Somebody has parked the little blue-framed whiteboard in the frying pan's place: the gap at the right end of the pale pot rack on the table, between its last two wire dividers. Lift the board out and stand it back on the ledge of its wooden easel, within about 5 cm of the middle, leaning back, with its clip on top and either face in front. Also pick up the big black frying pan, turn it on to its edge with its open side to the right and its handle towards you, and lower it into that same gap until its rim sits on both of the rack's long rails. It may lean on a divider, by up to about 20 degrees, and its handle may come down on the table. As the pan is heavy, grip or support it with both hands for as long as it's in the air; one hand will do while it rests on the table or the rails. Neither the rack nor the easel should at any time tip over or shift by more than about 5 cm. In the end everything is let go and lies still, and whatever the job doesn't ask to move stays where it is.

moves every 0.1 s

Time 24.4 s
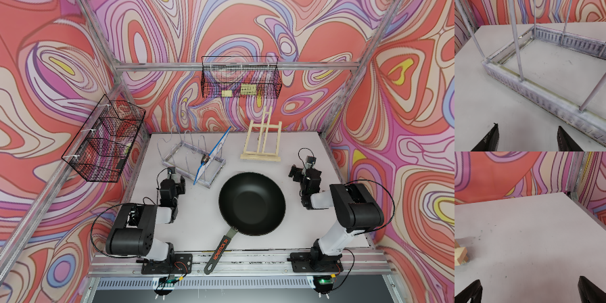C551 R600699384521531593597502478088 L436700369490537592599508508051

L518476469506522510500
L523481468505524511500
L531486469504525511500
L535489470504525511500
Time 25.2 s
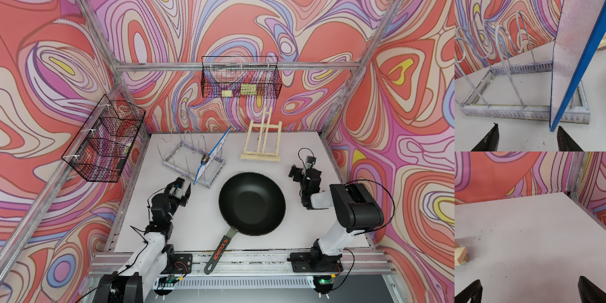C551 R600699384521531593597502478088 L454685353528522594591526467051

L533483489502517502500
L526481493503514501500
L516485497502509501500
L510490498502505501500
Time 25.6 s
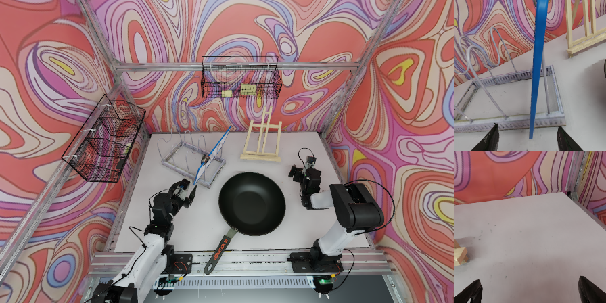C551 R600699384521531593597502478088 L461682351538521590586527457051

L506492499502503501500
L504491500502502500500
L502491501
L502490501
L502490501503502500500
L502490501503501500500
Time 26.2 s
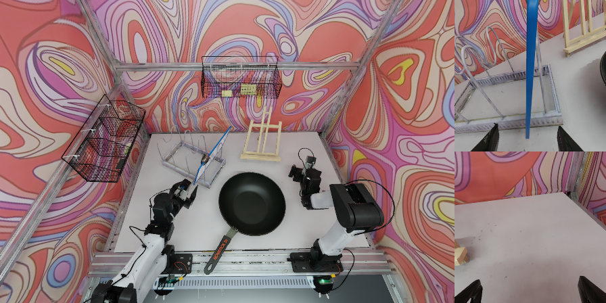C551 R600699384521531593597502478088 L462682351540522589585527455051

L502490501503502500500
L502489501503501500500
L502490501503501500500
L503490501503501500500
L501490501503501500500
L504490507503501500500
L507491513503501500500
L511490523504501500500
L513489530505499500500
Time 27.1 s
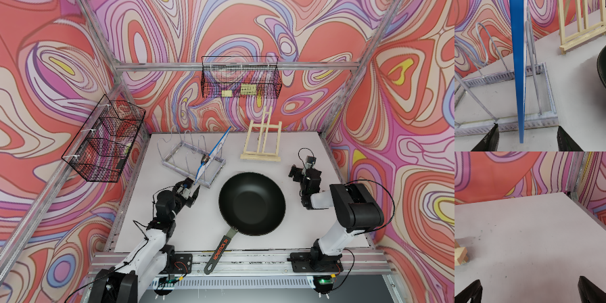C551 R600699384521531593597502478088 L464685352542525587584526452051

L511483532508498500500
L510478531510498499500
L506473526511497499500
L505476522510498499500
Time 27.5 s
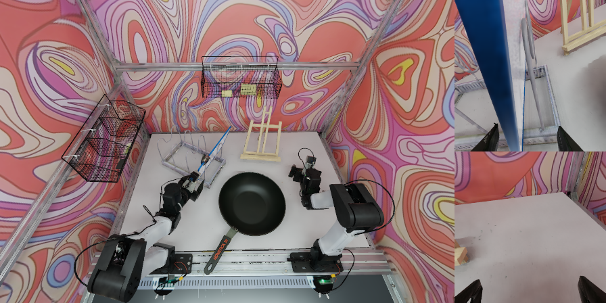C551 R600699384521531593597502478088 L468686361541526587583527452051

L503479515508498498460
L501483510507498499460
L500484506506499499468
L501485505505499499488
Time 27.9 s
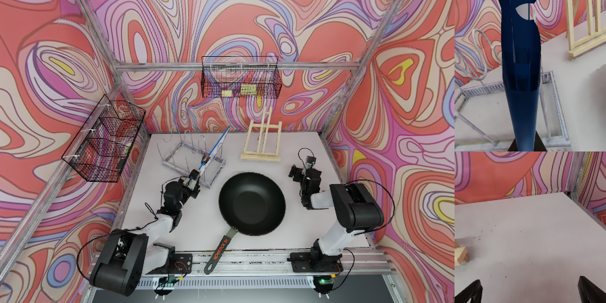C551 R600699384521531593597502478088 L468685363539523589585529455005

L502487504504500499500
L502487504504500499500
L502487504504500499500
R493493503500496497462 L498481503504500497496
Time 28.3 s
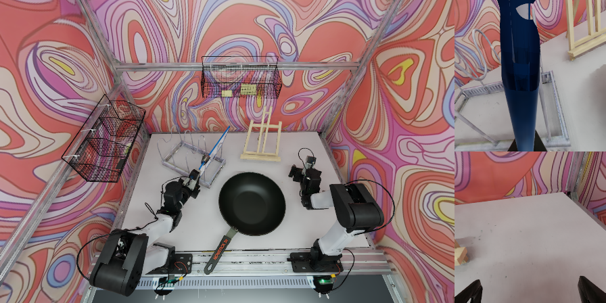C551 R600699384521531593597501478079 L468685363539523589585529455005

R486486506499493494462 L494475502503500496496
R476475509499487489480 L489464499502500495496
R467462513500482485500 L485453497502500493496
R462457513500479483500 L484439493503500493496
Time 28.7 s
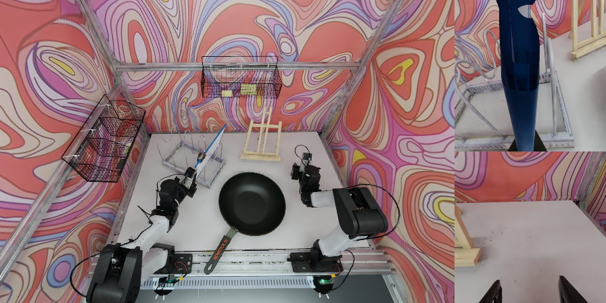C551 R594692386514531594599493488051 L463679362538525589586526456005

R460460510498478481500 L486431489504502493496
R464469504497480482500 L490434486503503494496
R468476500496482483500 L493441484502503495496
R472479498496483485500 L495449484500504496496
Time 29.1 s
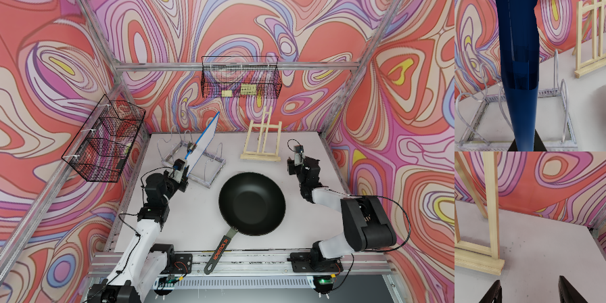C551 R585682388501531595597477506051 L459661359538521590588523458005

R473479498497484485500 L494451483499503496496
R472475497499484486500 L493448483501503496496
R472474496499484486500 L493443482503503496496
R479480496500488490500 L498455486504503497496
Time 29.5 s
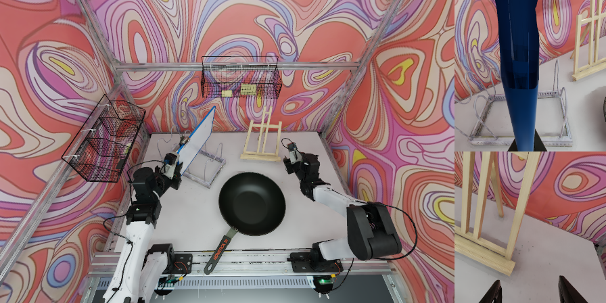C551 R578676388492534594592466520051 L455649355538523589588519457005

R480479495500488490500 L498455485504504497496
R479479493500487489500 L498454484503504497496
R475474492500485488500 L494445482504503497496
R471466489502482486500 L496435481506504499496
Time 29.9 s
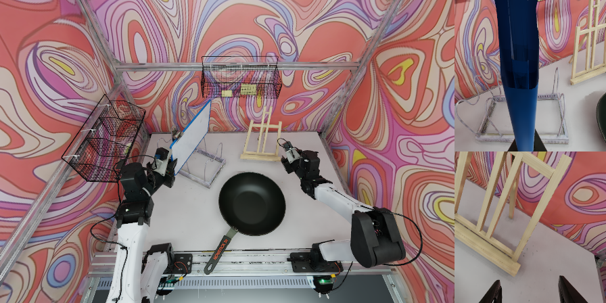C551 R573672386485536592585457531051 L452638352538524589589517458005

R468464485502479484500 L499436480506506500496
R467465480501478482500 L511452484507510503496
R467467476500477482500 L522468487509513507496
R469471472500477481500 L534486491511516511496
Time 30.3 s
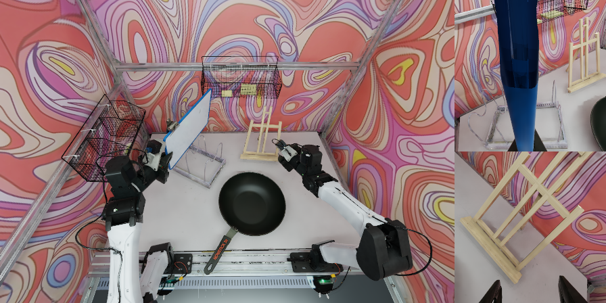C551 R564661381472538588569444545051 L453626348543521588586520453005

R470474469500476481500 L541492494515518513496
R472476466500476481500 L543494496519517515496
R473476465500476481500 L540497498522515515496
R476477462500476482500 L537496498525514515496
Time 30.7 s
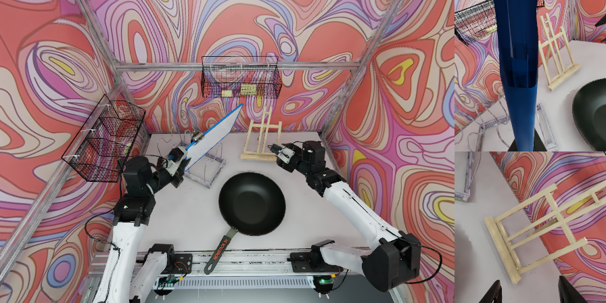C551 R556652373461543581547433558051 L469632346559523577570533437005

R478479461500476482500 L535494498527513514496
R484486468500482486500 L523486499525508509496
R485488468500482487500 L523487498525508508496
R486489466500481487500 L525489496525510507496
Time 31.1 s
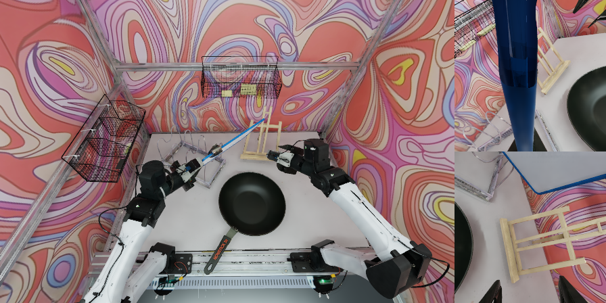C551 R552648365454549574526428564051 L479638345567522571556549433005

R488487469500483489500 L522490496523509506496
R488484466502482490500 L524495493522511506496
R489484463502482489500 L525497493522511505496
R490487465501483490500 L523497493521510504496
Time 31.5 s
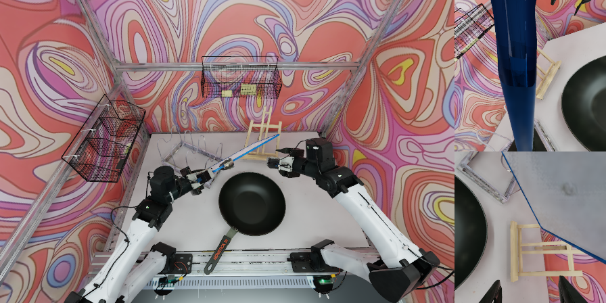C551 R549644356449554567509425566051 L487646342574521564542560432005

R491486463501481490500 L523499492520511504496
R492488463501481490500 L519497493519509503496
R493490463501482490500 L517495494518508502496
R493489466502483492500 L515493493516508501496
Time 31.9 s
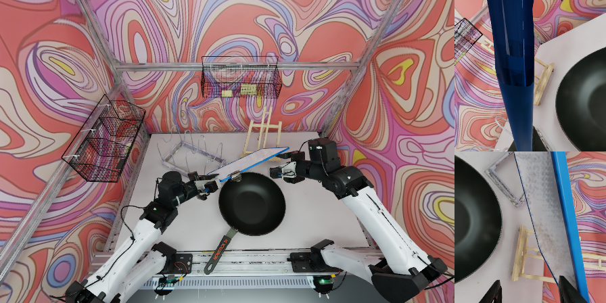C551 R547642348445560559491426567051 L493651341578519560533568435005

R494487471503485494500 L513493493513508500496
R494486476503487496500 L511493493511508500496
R493486479503489497500 L510494493510507500496
R493486482503490499500 L510494492509507500496
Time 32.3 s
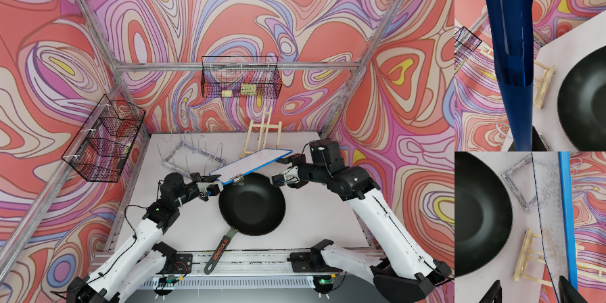C551 R547641342444563554480427566051 L494651340579518559530572438005

R494487487503492500500 L509494492507507500496
R495486488504492501500 L508493493506506499496
R494484488504492501500 L507492493506506499496
R494483487504492501500 L506492493506505499496
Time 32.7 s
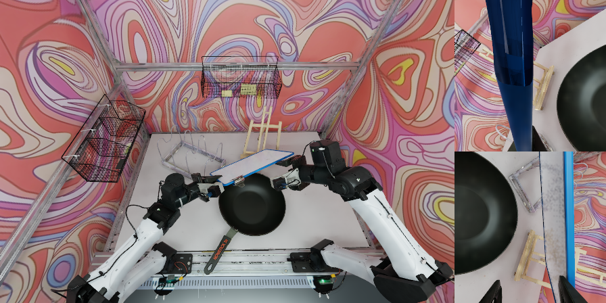C551 R547641339444566551475428565051 L495652340580517558529573438005

R494484487504492501500 L506491494506505499496
R494486490504493502500 L505492494505505498496
R494487492504494502500 L505492494505505498496
R494488494503495503500 L505492494505505498496
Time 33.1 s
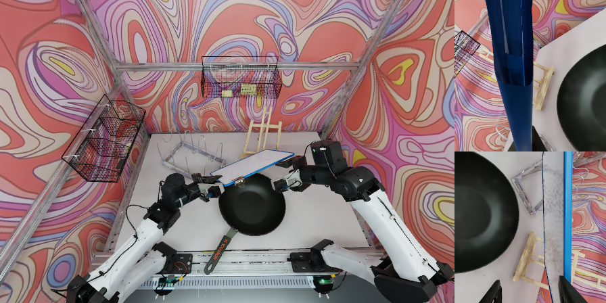C551 R547640338443566549472428564051 L495652340580517558528574439005

R495487494503496503500 L505491494505505498496
R495487495504496503500 L505491494505505498496
R495487495504496503500 L505491494505505498496
R495487495504496503500 L505491494505505498496
R495487495503497503500 L505491494505505498496
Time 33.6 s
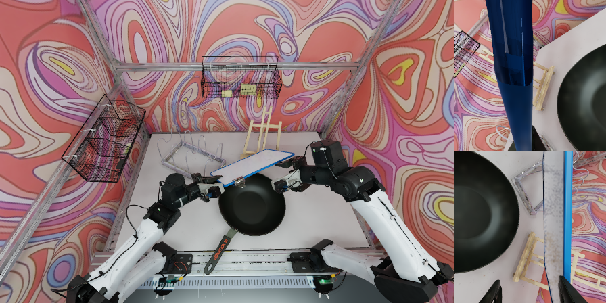C551 R547640337443566549471428564051 L495652340580517558528574439005

R495488495503497503500 L505491494504505498496
R495488496503497503500 L504492494504504498496
R495488497503497503500 L504493495503504498496
R495488497503497503500 L503494495502503499496
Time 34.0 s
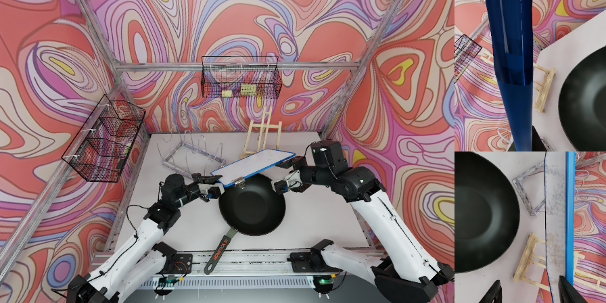C551 R547640337443566549471428563051 L496651340580516557528575440005

R495488497503497503500 L503494495502503499496
R495488498503497503500 L503494495502503499496
R495488498504497503500 L503494495502503499496
R495489498503497503500 L503495495502503499496
